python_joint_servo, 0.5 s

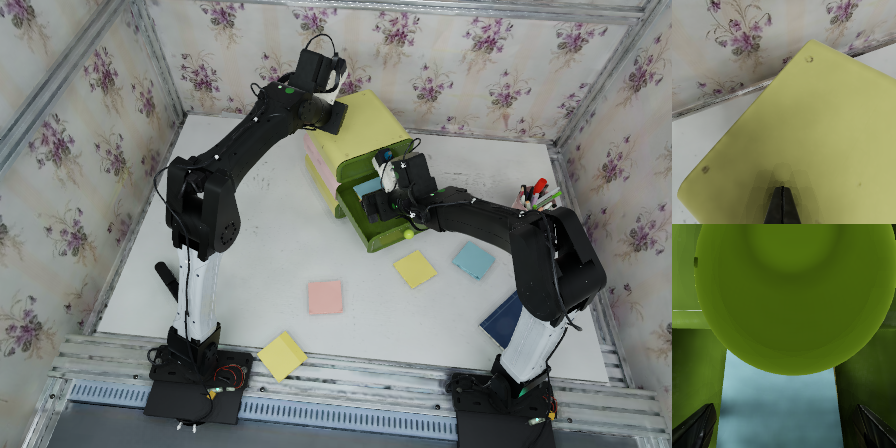R joints 33 104 66 -7 1 2, 403 -42 110, 60 37 -71, 52 -85 -1, 90. L joints -22 118 115 -40 -1 0, 526 88 240, 68 -27 -68, -37 -93 -1, 0. Camera -196 28 875, 56 3 -83, 9 -100 2
right.servo_j([0.579, 1.815, 1.147, -0.131, 0.013, 0.029])
right.gripper.move(0.090)
left.servo_j([-0.390, 2.066, 2.006, -0.690, -0.021, 0.001])
left.gripper.move(0.000)

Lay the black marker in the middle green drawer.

right.servo_j([0.431, 1.487, 1.160, -0.521, -0.144, -0.175])
right.gripper.move(0.070)
left.servo_j([-0.385, 2.077, 2.003, -0.724, -0.005, 0.003])
left.gripper.move(0.001)
